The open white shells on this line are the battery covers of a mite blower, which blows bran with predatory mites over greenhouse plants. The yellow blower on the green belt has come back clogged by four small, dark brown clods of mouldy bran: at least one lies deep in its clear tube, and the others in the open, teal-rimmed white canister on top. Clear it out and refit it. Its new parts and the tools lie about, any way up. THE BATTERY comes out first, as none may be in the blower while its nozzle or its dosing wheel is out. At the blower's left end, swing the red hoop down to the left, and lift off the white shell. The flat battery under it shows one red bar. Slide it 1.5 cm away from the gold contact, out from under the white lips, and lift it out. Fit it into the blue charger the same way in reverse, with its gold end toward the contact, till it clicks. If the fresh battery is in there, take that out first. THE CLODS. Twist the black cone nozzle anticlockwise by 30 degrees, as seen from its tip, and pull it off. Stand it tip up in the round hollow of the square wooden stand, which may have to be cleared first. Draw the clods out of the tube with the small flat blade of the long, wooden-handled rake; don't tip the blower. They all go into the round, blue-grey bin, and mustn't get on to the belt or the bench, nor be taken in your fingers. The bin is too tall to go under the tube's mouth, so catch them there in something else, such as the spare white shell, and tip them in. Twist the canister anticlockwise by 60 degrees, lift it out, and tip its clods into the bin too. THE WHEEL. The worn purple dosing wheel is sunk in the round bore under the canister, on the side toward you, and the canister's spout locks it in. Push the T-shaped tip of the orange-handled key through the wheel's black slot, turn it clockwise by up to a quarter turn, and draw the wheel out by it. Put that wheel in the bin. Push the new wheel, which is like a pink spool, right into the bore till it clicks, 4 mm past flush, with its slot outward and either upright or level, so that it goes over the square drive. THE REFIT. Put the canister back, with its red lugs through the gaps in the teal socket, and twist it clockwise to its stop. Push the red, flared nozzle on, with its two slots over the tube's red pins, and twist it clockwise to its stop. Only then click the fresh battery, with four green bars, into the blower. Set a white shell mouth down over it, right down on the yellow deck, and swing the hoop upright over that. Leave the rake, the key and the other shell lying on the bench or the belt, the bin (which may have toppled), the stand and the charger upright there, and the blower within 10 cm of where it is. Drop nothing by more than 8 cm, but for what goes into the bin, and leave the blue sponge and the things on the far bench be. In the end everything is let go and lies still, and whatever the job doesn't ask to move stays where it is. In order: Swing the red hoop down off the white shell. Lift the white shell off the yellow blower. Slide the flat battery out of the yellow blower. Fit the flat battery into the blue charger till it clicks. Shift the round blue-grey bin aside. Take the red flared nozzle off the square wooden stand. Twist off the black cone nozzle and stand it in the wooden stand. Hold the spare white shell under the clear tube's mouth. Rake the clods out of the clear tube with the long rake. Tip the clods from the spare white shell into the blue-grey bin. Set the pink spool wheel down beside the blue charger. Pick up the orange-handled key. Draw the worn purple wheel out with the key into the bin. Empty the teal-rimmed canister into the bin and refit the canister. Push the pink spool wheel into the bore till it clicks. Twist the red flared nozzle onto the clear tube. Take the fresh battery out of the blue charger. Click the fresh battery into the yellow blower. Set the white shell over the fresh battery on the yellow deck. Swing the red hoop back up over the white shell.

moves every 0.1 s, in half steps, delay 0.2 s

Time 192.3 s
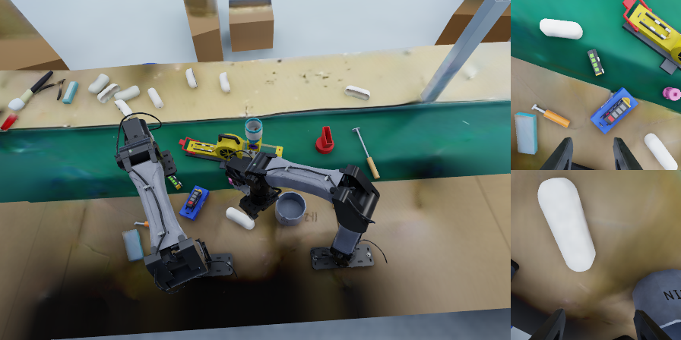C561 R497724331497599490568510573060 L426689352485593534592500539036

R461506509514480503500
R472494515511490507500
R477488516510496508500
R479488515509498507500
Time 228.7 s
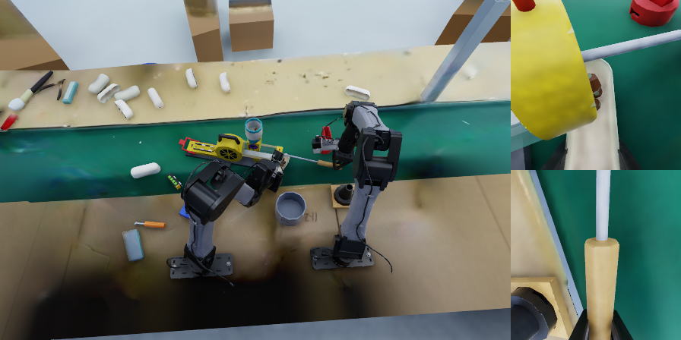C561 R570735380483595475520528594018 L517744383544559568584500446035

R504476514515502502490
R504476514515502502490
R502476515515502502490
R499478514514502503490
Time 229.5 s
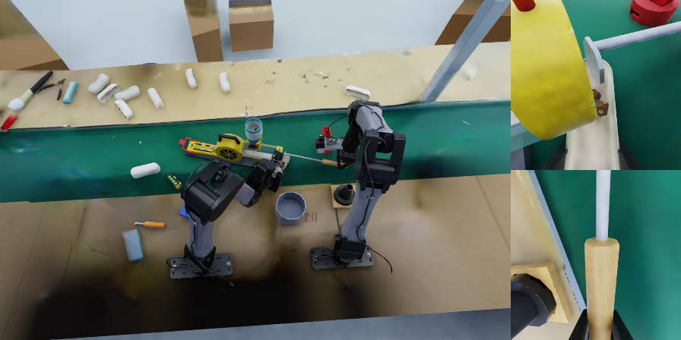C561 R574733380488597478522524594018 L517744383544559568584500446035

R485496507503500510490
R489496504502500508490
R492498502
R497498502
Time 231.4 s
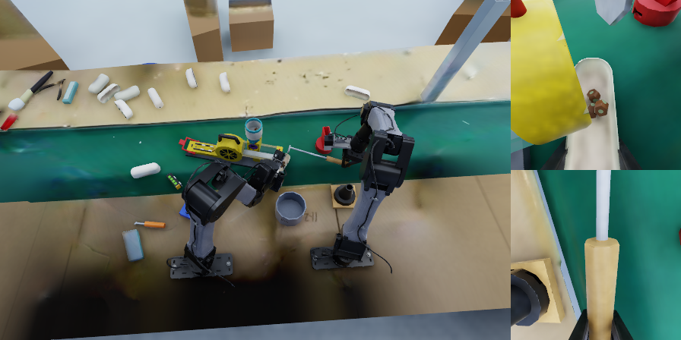C561 R577732381475595484519521596018 L518744383540560569586502448035

R505502492495500496490 L532488495499506494490
R505502492495500496490 L529488494498508492490
R505502492 L529488494499510491490
R502502492 L526488493499510491490
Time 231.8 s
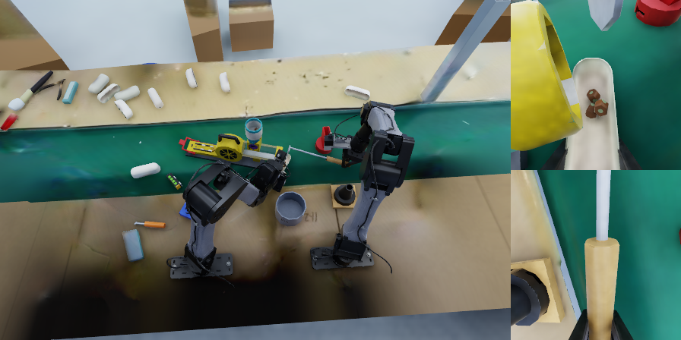C561 R577732381475596484519521596018 L519744383538561570587503450035

R500502493 L526488493499510491490
R500502496 L526488493500510493490
L526488493500510493490
L521488497500508493490
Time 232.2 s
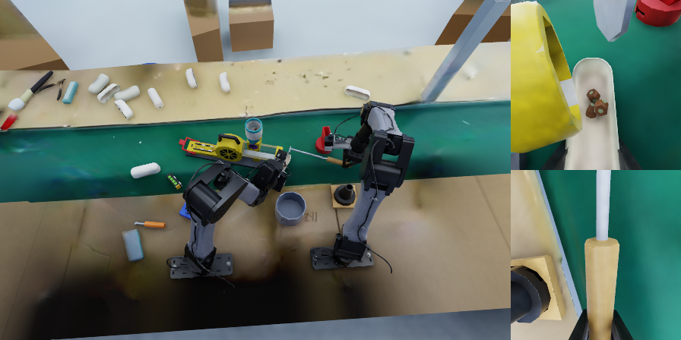C561 R577732381476596483519521596018 L519744383537561570587503451035

L514488501503504493490
L508488505504502495490
L504488507
L502488508
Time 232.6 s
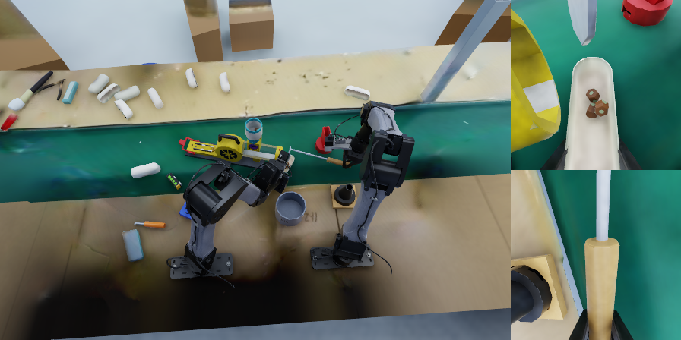C561 R577732380477596483519522596018 L522744381542562567585500447035

L501490509505498497490
L501488509506498499490
L501490509506498499490
L499490510506498499490
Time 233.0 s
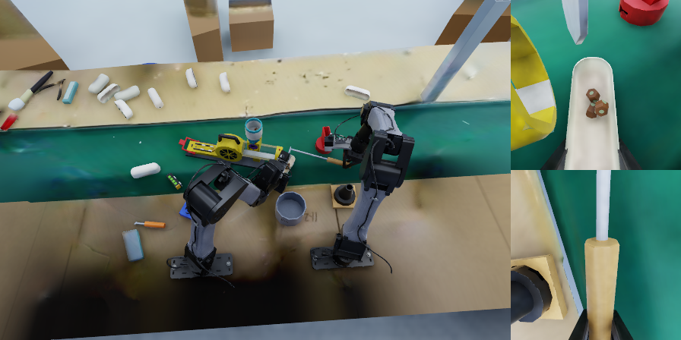C561 R577732380477596483519522596018 L522744381543562566584500446035

L499490510506498499490
L500490507
L500492507
L499496505
L498498504
L497498502
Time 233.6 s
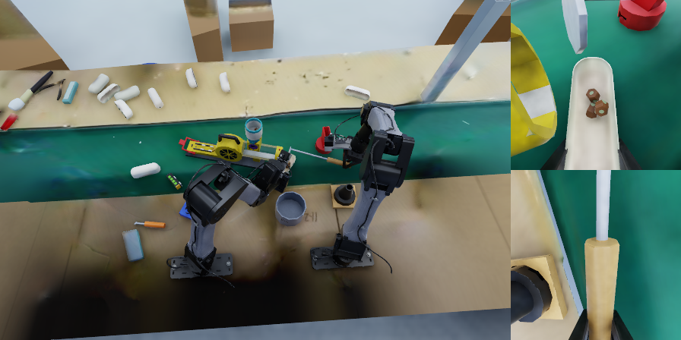C561 R577732380477596483519522596018 L523743381544560567584499446035

L497500502
L496502500
L496502500
hold
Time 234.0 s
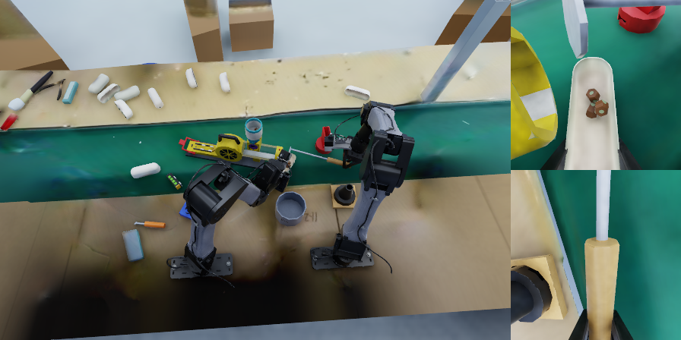C561 R577732380477596483519522596018 L523743381544560567584499446035

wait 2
R513494494
R528488488498498501490
R545482494500508500490 L509502495498496501490
R558478503504518500490 L519504489497494502490
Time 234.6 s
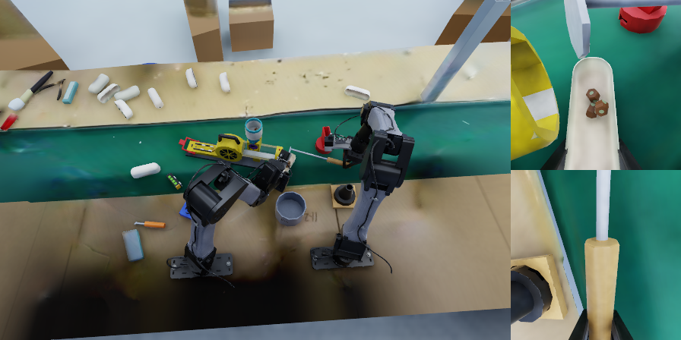C561 R578732380476596482520522595018 L523743382543560568584500446035

R577476524513540494490 L532510476490494503490
R590478537519558493490 L540518469484496505490
R609480549525574487490 L529518459466492509490
R625480565533582480490 L516518449450488514490
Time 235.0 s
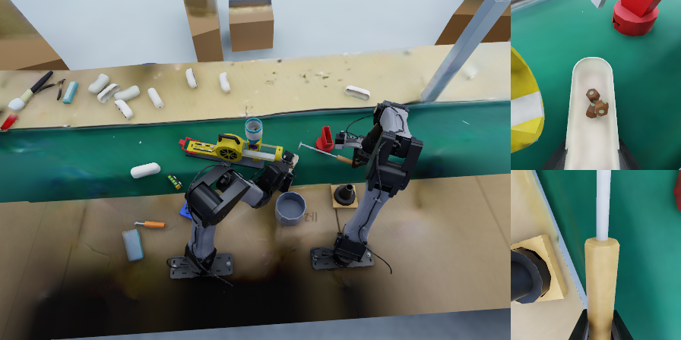C561 R587730379475596486532521592018 L527742380543559568584501446035

R636502570532582471490 L502480426434478514490
R644520569527580463490 L494440405426472512490
R624546559517564462490 L475406377426466509490
R602568549506548464490 L453402356427462511490
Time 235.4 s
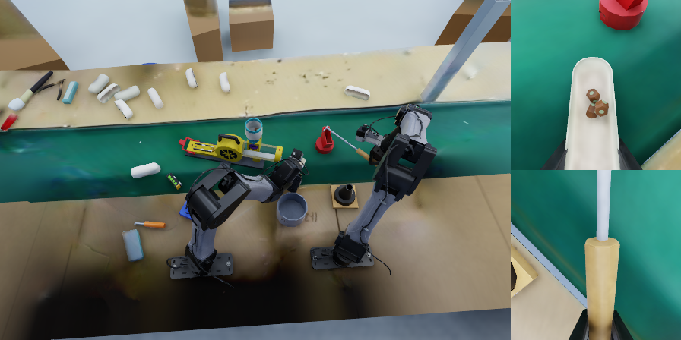C561 R604730383481598502567512573018 L533738376538570560587494451035

R567572537505528474490 L428430331424462518490
R543570528506514483490 L418448321424462520490
R526554520507506489490 L417458312422462521490
R520546518507502491490 L421458310422462521490
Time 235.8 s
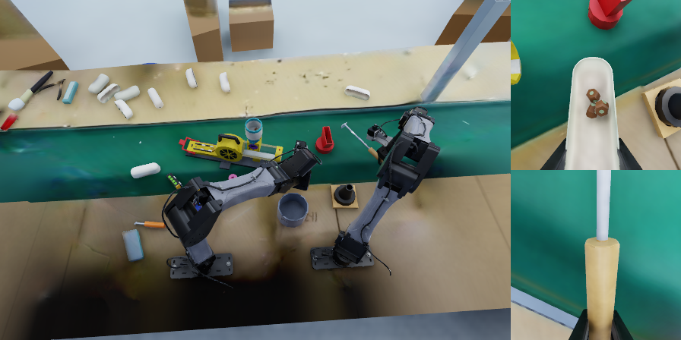C561 R615739387493600504582503557018 L534716360535582546592480466035

R519538516508502493490 L432468321426464521490
R518536515508502493490 L439478333430466523490
R517530513506502494490 L451490373445474521490
R516522511506502494490 L464492405459484518490
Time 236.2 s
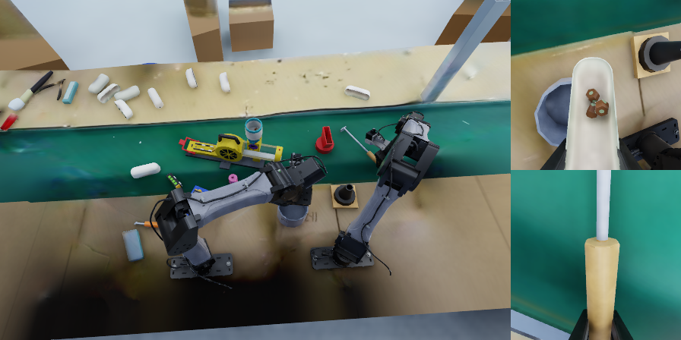C561 R616744387493600504583503556018 L531707336529593524595474484035

R517518513506502494490 L466498439472490515490
R517514513508502493490 L468500459479492515490
R517514513506502494514 L467502468481494516490
R516514511505502492514 L469502472485496514490
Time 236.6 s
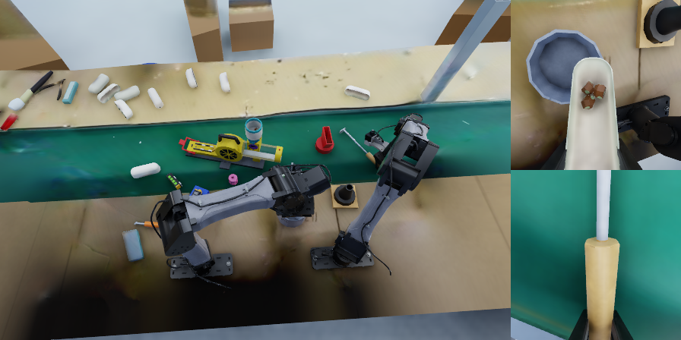C561 R615746386493600503583504556018 L530705326527595514596474493035

R516514511506502494512 L469504472486496515490
R515512510506502494500 L470506474486496515490
R513510506504502495500 L471506475488498514490
R509504504 L475508482491498512490
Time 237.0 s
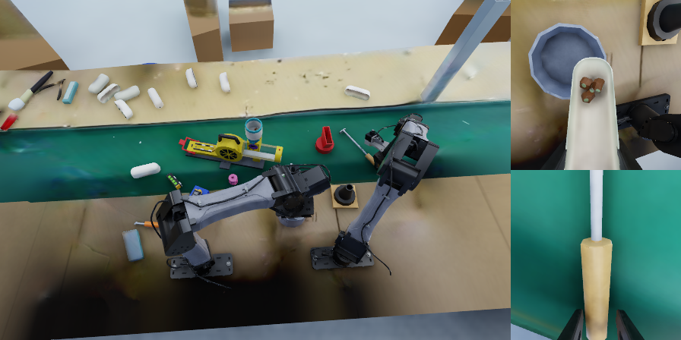C561 R616747387494600505583502556030 L530705325526596512597474495035

R507502503 L478510487493500511490
L486508492495500508490
L491506496
L497504499
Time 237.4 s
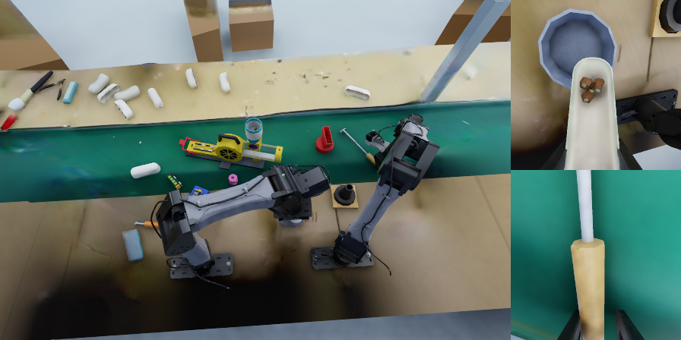C561 R617748388496600507583500555030 L527705323522597508598478498035

hold
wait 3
L504500495486496497490
L510498489470492492490
L513492494454484486490
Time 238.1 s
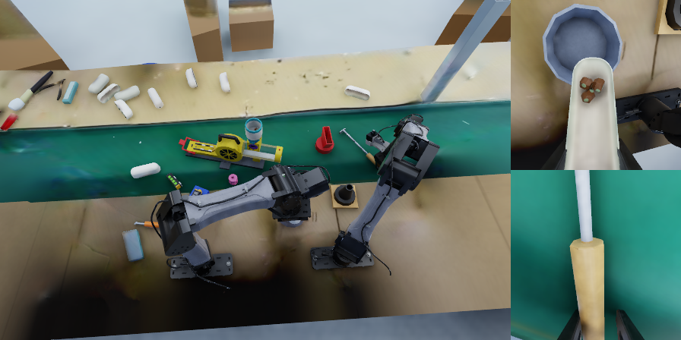C561 R618748388496600507584499555030 L526705322520598506598480498035

L515486505445476482490
L514482512442472481490
L516480511441474479490
L514482512444474477490
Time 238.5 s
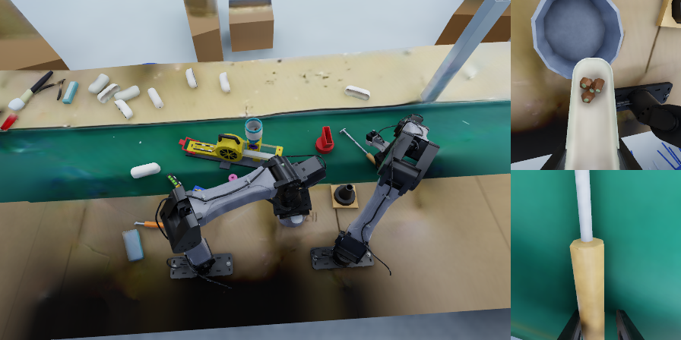C561 R618748388496600507584499555030 L528705323526596489596475511035

L513482513446474476490
L510480513451474476490
L510482513453476477490
L506484513457476475490
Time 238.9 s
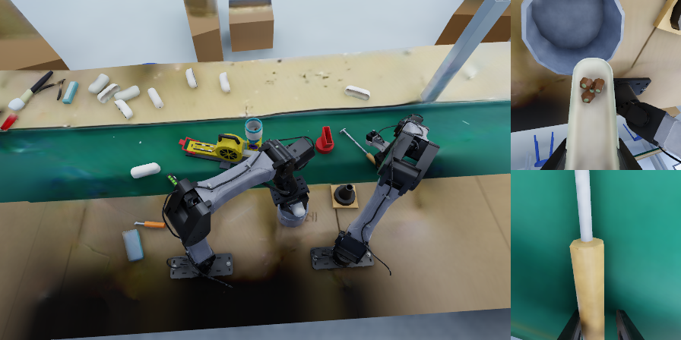C561 R618748388496600507584499555030 L529705326536589472592473529035

L504488514456476473490
L499492514456476470490
L501494518457478467490
L501492518459478464490
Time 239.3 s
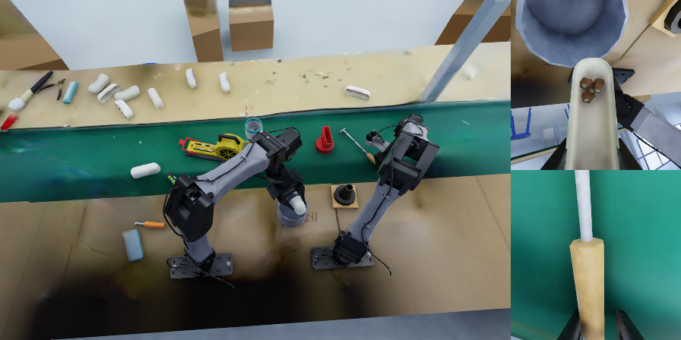C561 R618748388496600507584499555030 L529703330550577459583473549035

L501492521463478462490
L498492520462480460490
L496488521465480458490
L492488521465480458490
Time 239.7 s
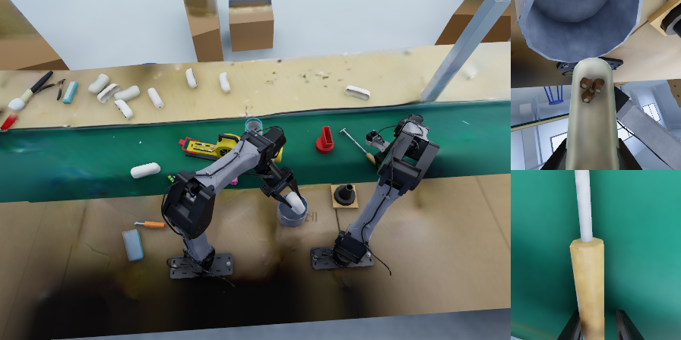C561 R618748388496600507584499555030 L527704333563562453572475564035

L489492521465480458490
L488498519469482465490
L486506515475484471490
L490502511486490476490
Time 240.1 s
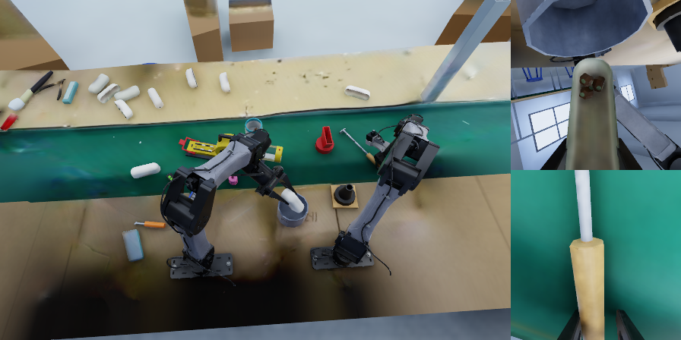C561 R618748388496600507584499555030 L524705335576544452561478576035

L495496508493494481490
L501490506497496483490
L500490504498496485490
L499492503499496487490
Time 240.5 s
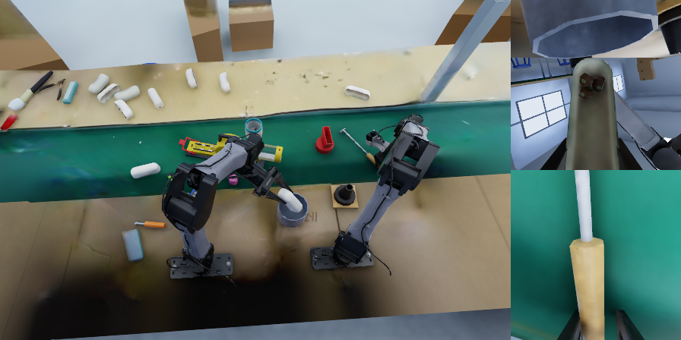C561 R618748388496600507584499555030 L523706337580536452556482581035

L499494503497496488490
L499494503499498491490
L499492503500498493490
L498494501
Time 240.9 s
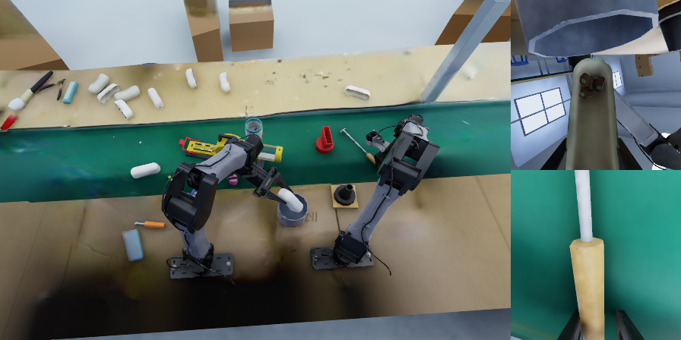C561 R618748388496600507584499555030 L523706337582533453555481581035

hold
hold
hold
hold
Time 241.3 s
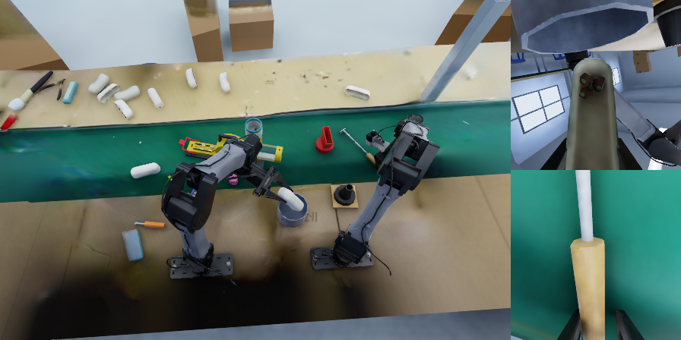C561 R618748388496600507584500555030 L523705337583530453553479582035

L499496503486498497490
L497492507474494492490
L495500515460488491490
L491508520449486493490
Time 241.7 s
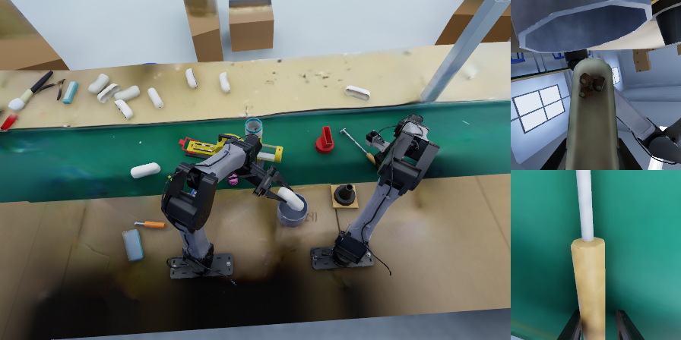C561 R618748388496600506584500555030 L523705337584528454553479582035

L491516517450486498490
L489520513453488500490
L494508506468492501490
L496504498476496503490
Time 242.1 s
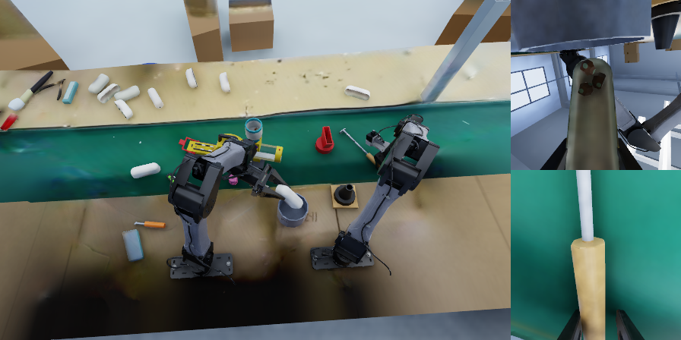C561 R618748388496600506584500555030 L521707341588516456546492588035

L499498494483498503490
L499500494484500505490
L499502494485500507490
L499502494485500507490
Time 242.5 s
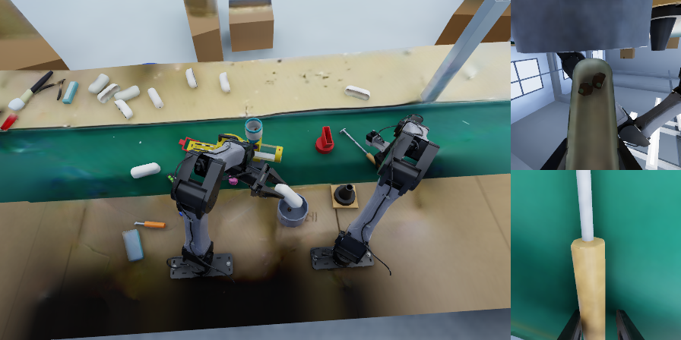C561 R618748388496600506584500555030 L521708342589512457544496590035

L500502496487500506490
L500502496487500506490
L501502497491500505490
L500500500495500503490
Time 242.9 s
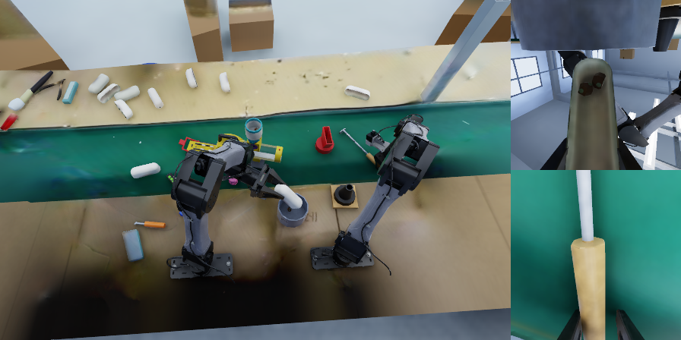C561 R618748388496600506584500555030 L521708342589512457544499590035

hold
hold
hold
hold
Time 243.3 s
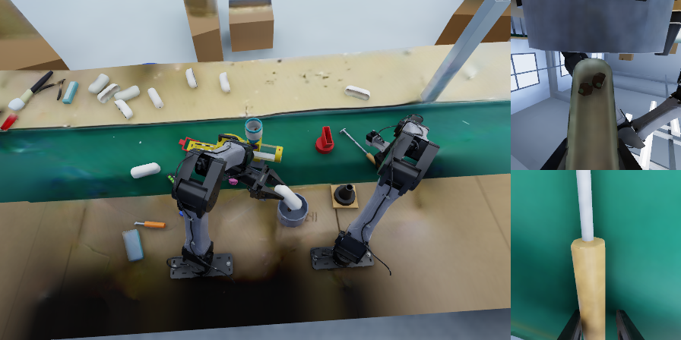C561 R618748388496600506584500555030 L521708341589512456544503590035

hold
L502500503487500506490
L502498503472498512490
L505500509454498521490
L506498510444496527490
L508502516442496528490
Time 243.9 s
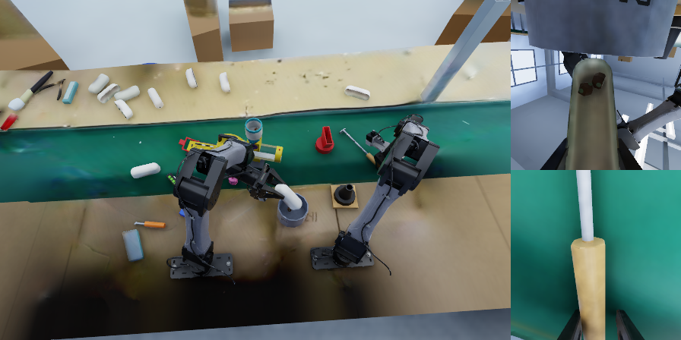C561 R618748388496600506584500555030 L521708342589512456543508590035

L508504516442496528490
L507506515454498521490
L506506510467498515490
L502502503480500510490
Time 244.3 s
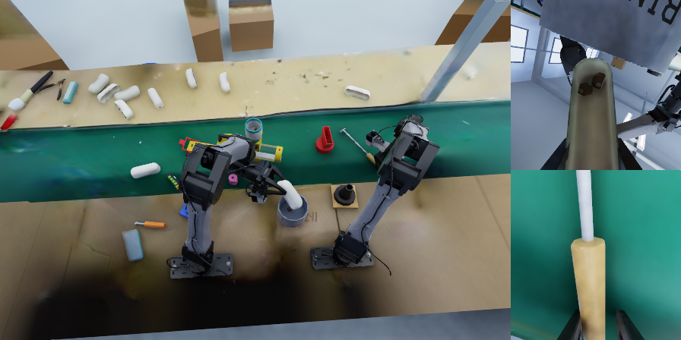C561 R618748388496600506584500555030 L522709345589511455538538584035

L500498500488500507490
L499498498493500504490
L500500496495500503490
L500500496
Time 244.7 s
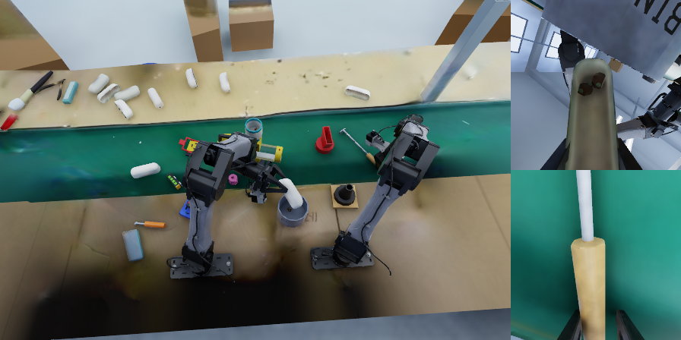C561 R618748388496600506584500555030 L523710347588511454536547581035

L500500496
L500500496
L500500496
hold
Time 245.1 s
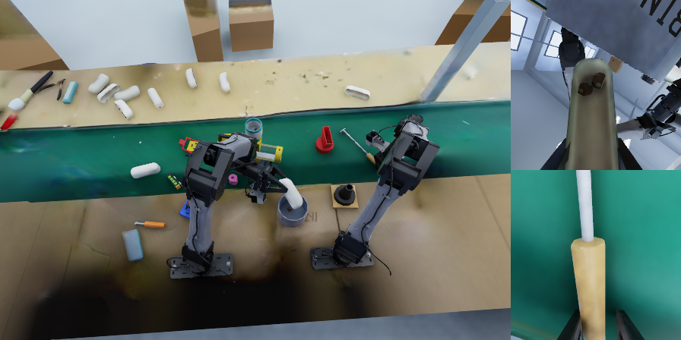C561 R618748388496600506584500555030 L523710347588511454535549580035

hold
hold
hold
hold
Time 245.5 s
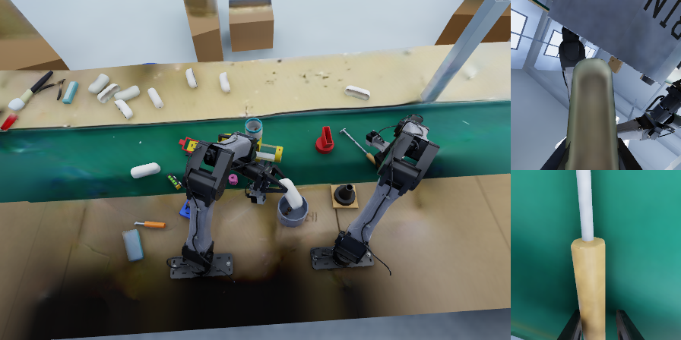C561 R618748388496600506584500555030 L523710347588510454535550579035

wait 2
R496484493497498502500 L497486499501502502490
R492470486495498503500 L495476496497502507490
R496452489 L476470496504502523490
R502436499 L456468494514502538490
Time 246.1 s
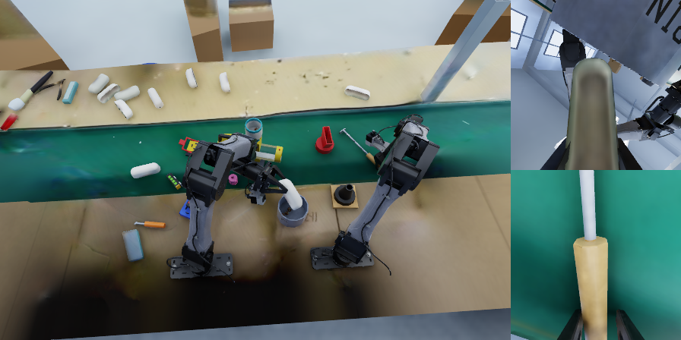C561 R617748387495600505584501555030 L523710346588510454535551579035

R503422510507502496500 L423472500529496555490
R501414513512502493500 L395490507535490570490
R468406510517502490500 L379516517537486578490
R441396510522502489500 L374532520540484581490
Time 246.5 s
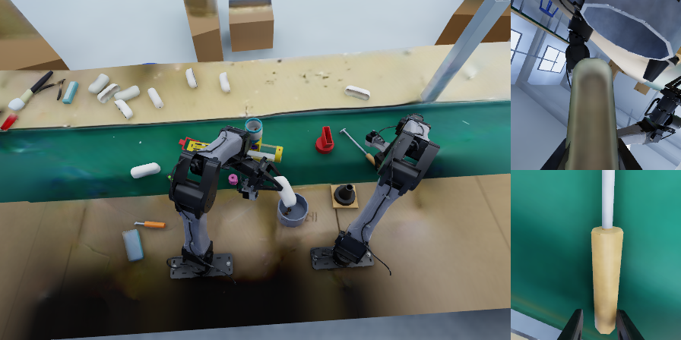C561 R616745385492600500583506555030 L516702345586528457527546585035

R397402504523502491505 L366542525538484582490
R365418504522500494505 L358544527539484584490
R349440502521500497505 L343544527535486586490
R349454509524500497500 L335544525534488587490
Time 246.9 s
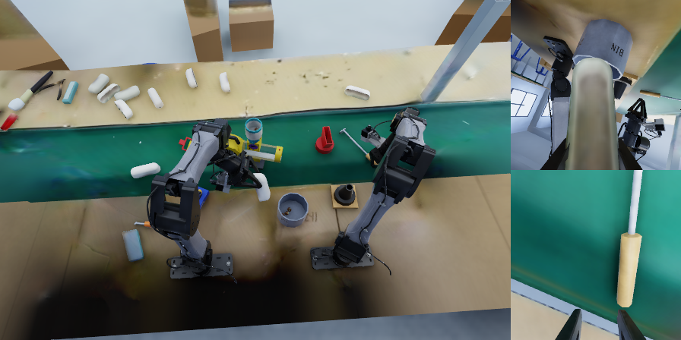C561 R605734383495600505584501555034 L498702348573563476505531595035

R353464511528502500500 L320540519529490590490
R352468514529504501500 L310536514525494592490
R353472511531504505505 L303532506519498594490
R350474511532506506505 L301526499512500593490
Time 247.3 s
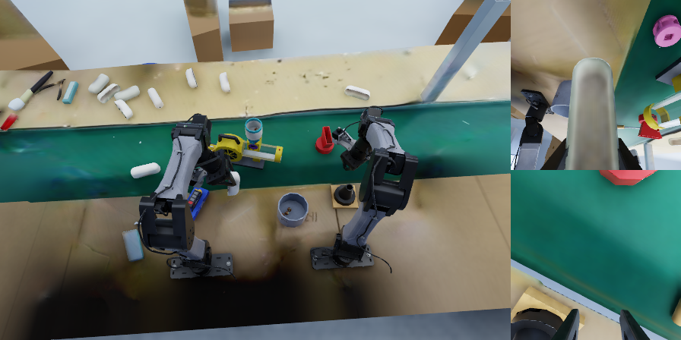C561 R578731379494600507580500560037 L476706353546589496487512598035

R348478507534506510505 L299522495506502595490
R347478506533508513500 L296516494502502592490
R345476507535508516500 L294512498500502593490
R345474507536510518500 L291508502497502593490
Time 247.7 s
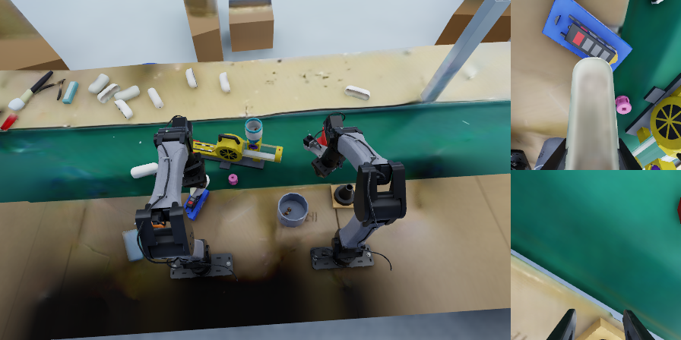C561 R553732374492599511577500563043 L450710352509600502479500598035

R341472507538510521505 L290506505494500595490
R337468509539512526505 L290504507492498596490
R333464517539512530506 L289510510488494596490
R330462523538514533500 L290516512484490598490
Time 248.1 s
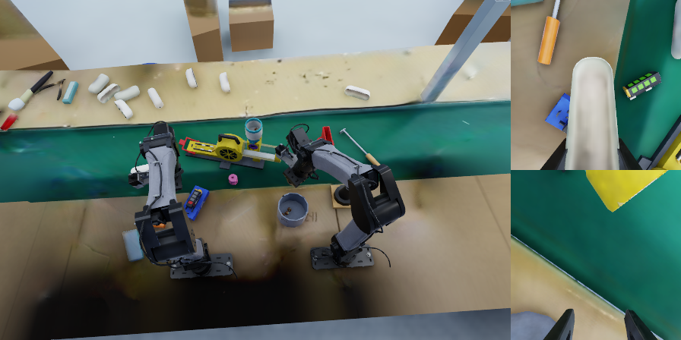C561 R531734368487598516575499566045 L426713350478597499477495597035

R326470532536514532500 L305532510480486594490
R320474543533514532500 L321538505479484590490
R327470557533512532505 L358542504481488577490
R336466566533512532505 L387542503484490563490
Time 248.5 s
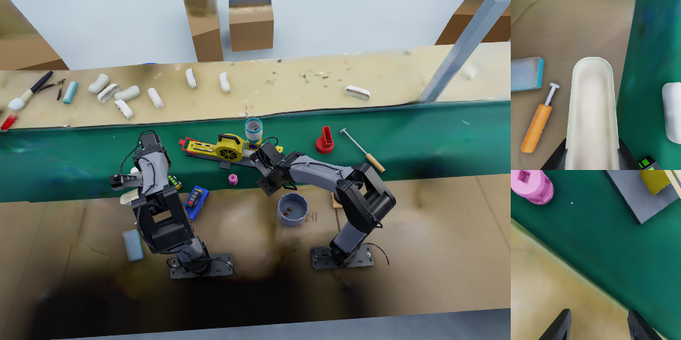C561 R504736363479595525575499567051 L398722347442581488473495596035

R370468559528508527500 L425536503487494545490
R395470551525506522500 L448536503491496531490
R427464542521504520500 L462524499493496523490
R446458537520504518500 L470518497494498520490
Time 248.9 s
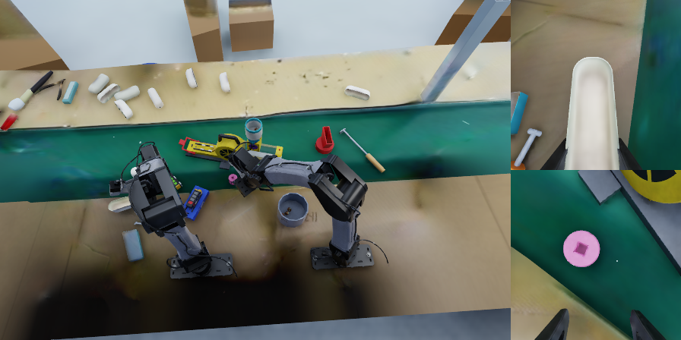C561 R485739366474592530576500565055 L387734346429567479470498595035

R455454534520502518500 L471512494491498520490
R457454533519502516500 L473512493491498520490
R457454533519502516500 L474506492490498518490
R457456533518502517500 L478506490489498513490
